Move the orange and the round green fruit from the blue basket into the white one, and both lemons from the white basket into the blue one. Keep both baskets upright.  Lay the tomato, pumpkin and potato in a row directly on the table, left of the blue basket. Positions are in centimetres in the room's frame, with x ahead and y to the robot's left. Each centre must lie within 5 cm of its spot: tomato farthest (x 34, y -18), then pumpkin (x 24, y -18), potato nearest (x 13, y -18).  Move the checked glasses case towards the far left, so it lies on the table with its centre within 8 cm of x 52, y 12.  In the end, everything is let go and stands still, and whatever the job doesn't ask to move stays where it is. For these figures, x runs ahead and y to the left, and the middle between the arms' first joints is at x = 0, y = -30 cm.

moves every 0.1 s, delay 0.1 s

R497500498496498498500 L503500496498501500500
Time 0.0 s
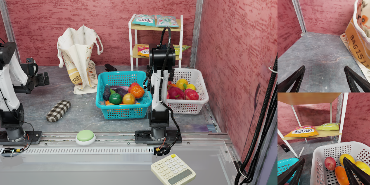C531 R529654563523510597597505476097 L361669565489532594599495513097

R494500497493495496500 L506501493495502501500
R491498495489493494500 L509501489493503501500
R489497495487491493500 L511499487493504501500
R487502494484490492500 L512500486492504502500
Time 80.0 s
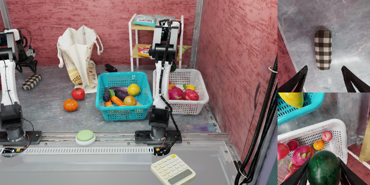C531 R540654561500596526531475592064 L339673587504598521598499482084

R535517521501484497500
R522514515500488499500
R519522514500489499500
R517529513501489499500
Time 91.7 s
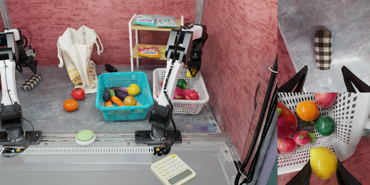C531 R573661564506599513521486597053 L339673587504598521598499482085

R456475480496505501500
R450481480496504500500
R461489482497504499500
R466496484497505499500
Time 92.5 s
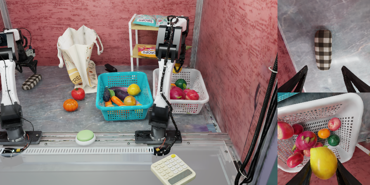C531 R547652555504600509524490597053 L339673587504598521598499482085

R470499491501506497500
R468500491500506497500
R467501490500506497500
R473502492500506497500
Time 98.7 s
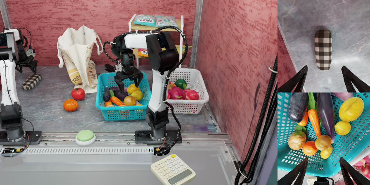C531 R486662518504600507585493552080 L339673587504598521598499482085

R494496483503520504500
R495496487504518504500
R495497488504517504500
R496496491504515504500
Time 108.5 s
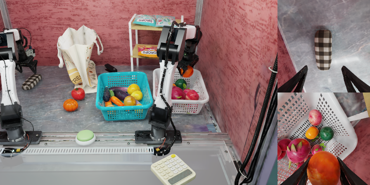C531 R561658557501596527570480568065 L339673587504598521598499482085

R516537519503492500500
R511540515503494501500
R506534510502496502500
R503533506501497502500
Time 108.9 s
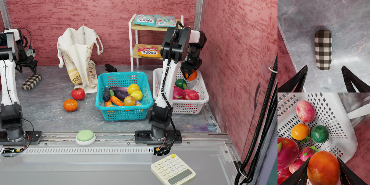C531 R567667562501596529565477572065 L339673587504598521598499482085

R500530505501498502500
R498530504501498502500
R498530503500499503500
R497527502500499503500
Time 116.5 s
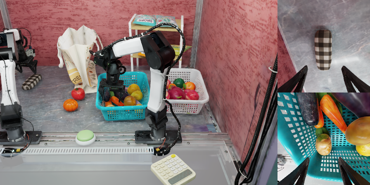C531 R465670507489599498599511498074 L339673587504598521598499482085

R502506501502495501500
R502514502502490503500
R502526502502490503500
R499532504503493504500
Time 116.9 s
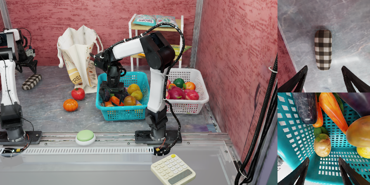C531 R466674506490599497600510502074 L339673587504598521598499482085

R496532507503496504500
R494531508503498504500
R493524510503498504500
R494520509503499503500
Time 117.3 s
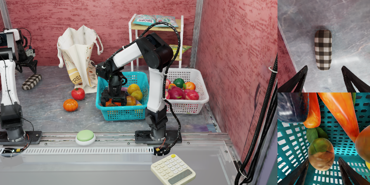C531 R466685505490599496599511506074 L339673587504598521598499482085

R495513509503499503500
R496509508503499503500
R497504506502499502500
R498501506
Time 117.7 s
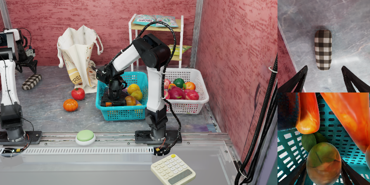C531 R466689506488599498599512506074 L339673587504598521598499482085

R498500506502499502495
R498499506502499502495
R499500505502499501490
R500500504501500501490
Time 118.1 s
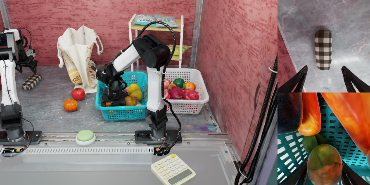C531 R465690507487599499599513507068 L339673587504598521598499482085

R500500503501500500490
R501500501500500500490
R501500500500500500490
R500500500500500500490
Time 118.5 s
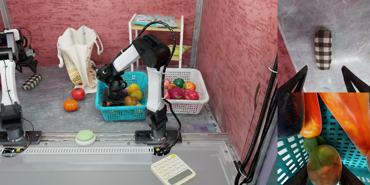C531 R465690507487599499599513507059 L339673587504598521598499482085

R500500500500500500490
R500500500500500500495
R500500500500500500495
R501491500500500500495
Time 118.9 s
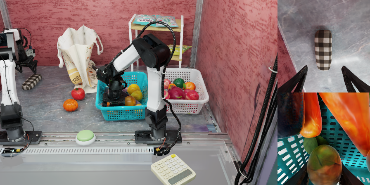C531 R465690507487599499599513507058 L339673587504598521598499482085

R501482500500500500505
R500466500
R498450501
R498439501
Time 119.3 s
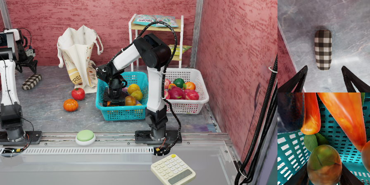C531 R465686507487599498599513507058 L339673587504598521598499482085

R501437498
R506457495
R508476493498500497500
R509491492497500496500
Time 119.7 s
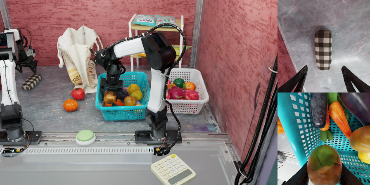C531 R463670509484599501599516507058 L339673587504598521598499482085

R506494495
R503493498
R501493500
R500494501
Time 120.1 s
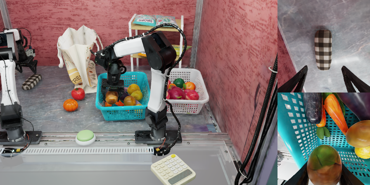C531 R465669507488599498599512507058 L339673587504598521598499482085

R499495501
R499496501
R500497501
R500498501
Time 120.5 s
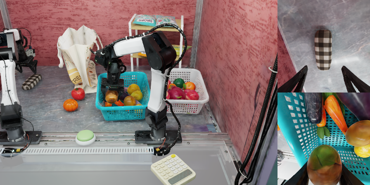C531 R465668507488599498599513507058 L339673587504598521598499482085

hold
hold
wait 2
R496485500502497501500
R492470499502494501500
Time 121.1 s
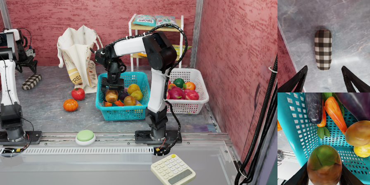C531 R465668507487599499599513507058 L339673587504598521598499482085

R480465496503491502500
R472469491503490501500
R475484486500491498500
R472497486499493496500
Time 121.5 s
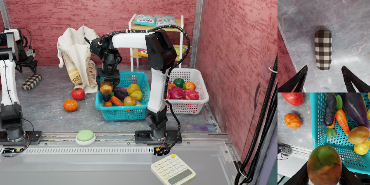C531 R458655508482598504597517516058 L339673587504598521598499482085

R468505488498495496500
R468506490499496497500
R464505491500497498500
R461505491501497498500
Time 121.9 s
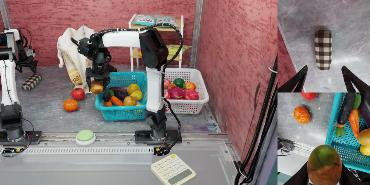C531 R448654504483599502596516525058 L339673587504598521598499482085

R465505492
R464507491501497499500
R464508491501497499500
R470507493
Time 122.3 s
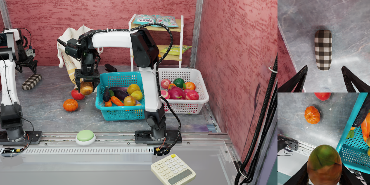C531 R436654502483598503594515530058 L339673587504598521598499482085

R466510492501497498500
R464513492501497498500
R470512493501497498500
R470519491501496498500
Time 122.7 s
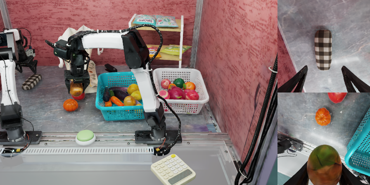C531 R425654500482598504592515535058 L339673587504598521598499482085

R469523492501495499500
R470521493502496500500
R472532494501497500500
R476539495
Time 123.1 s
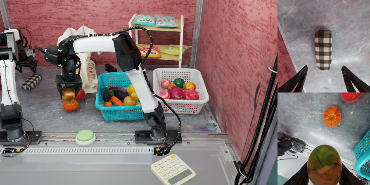C531 R417659497483598504591514540058 L339673587504598521598499482085

R476544497
R483553497
R489555497
R493551498
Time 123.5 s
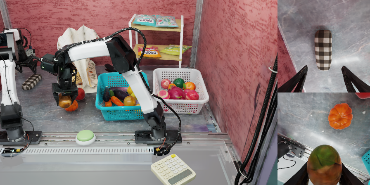C531 R413669497483599504590514541058 L339673587504598521598499482085

R491536499
R491530499
R492529498
R495531497
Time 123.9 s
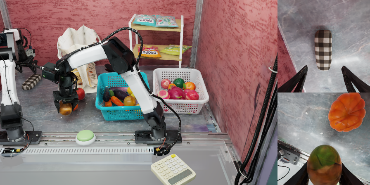C531 R411678497482598504590514541058 L339673587504598521598499482085

R497530497
R497528497
R498525497
R498525496
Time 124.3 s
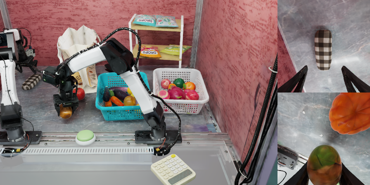C531 R411682497482598504590515541058 L339673587504598521598499482085

R499525496
R500526496
R501523496
R501520496500500498517
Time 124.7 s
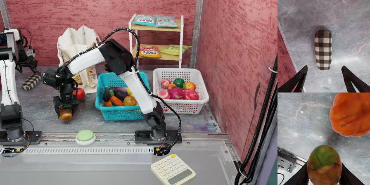C531 R410685497481598505590515541058 L339673587504598521598499482085

R501517496500500498517
R501516496500500498511
R501517495
R502517495
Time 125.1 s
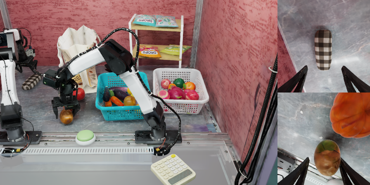C531 R410686498481598505590515541074 L339673587504598521598499482085

R502515495
R501509497
R500502500
hold
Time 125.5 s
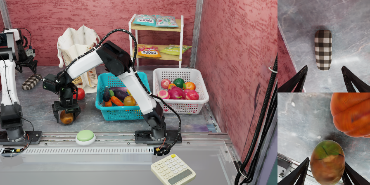C531 R411690496483599504590513542074 L339673587504598521598499482085

hold
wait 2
R502484500
R504470499
R505451499
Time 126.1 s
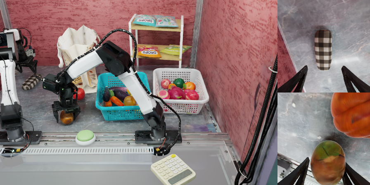C531 R411690496484599504590513541074 L339673587504598521598499482085

R504433499
R505424499
R509425498
R512449497
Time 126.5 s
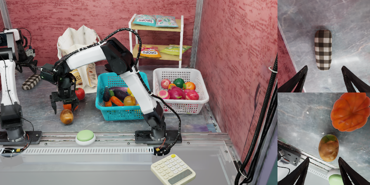C531 R410675496482598505590514541074 L339673587504598521598499482085

R512471497
R512487497
R508490498
R504489499
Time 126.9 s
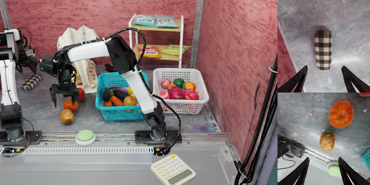C531 R412668496484599505590513541074 L339673587504598521598499482085

R502488500
R501488500
R499489501
R499491501
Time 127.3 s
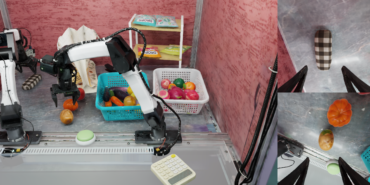C531 R413667495485599504590512541074 L339673587504598521598499482085

R499494501
R499498501
hold
hold
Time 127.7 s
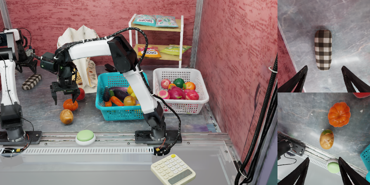C531 R413665495483598505590514541074 L339673587504598521598499482085

hold
hold
hold
hold
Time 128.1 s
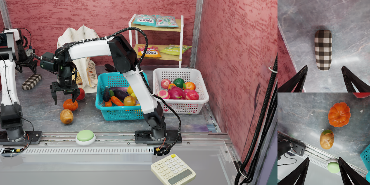C531 R413665495483598505590514541074 L339673587504598521598499482085

hold
hold
hold
hold
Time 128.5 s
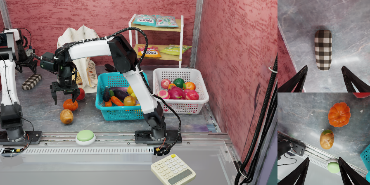C531 R413665495483598505590514541074 L339673587504598521598499482085

hold
hold
hold
hold
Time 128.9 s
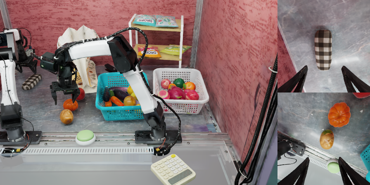C531 R413665495483598505590514541074 L339673587504598521598499482085

done
